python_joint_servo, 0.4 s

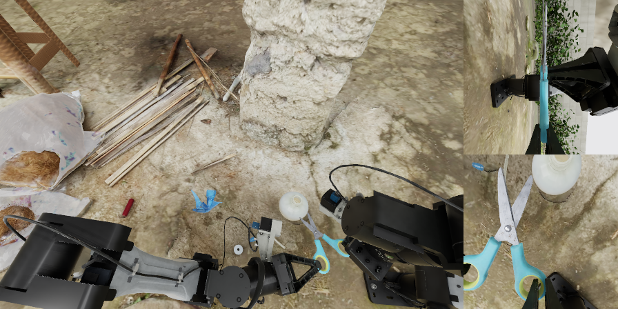R joints 75 65 59 -74 6 28, 68 -212 147, 14 14 -98, 72 -70 1, 8. L joints -94 120 53 66 -20 -90, 22 -139 137, 28 -96 -1, -1 -2 100, 7. Camera -24 8 622, 53 7 -84, 8 -100 -4
right.servo_j([1.301, 1.138, 1.025, -1.291, 0.097, 0.496])
right.gripper.move(0.008)
left.servo_j([-1.635, 2.095, 0.933, 1.145, -0.346, -1.568])
left.gripper.move(0.007)

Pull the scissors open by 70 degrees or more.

right.servo_j([1.101, 1.140, 1.018, -1.261, -0.017, -0.105])
right.gripper.move(0.000)
left.servo_j([-1.641, 2.096, 0.929, 1.150, -0.348, -1.567])
left.gripper.move(0.001)
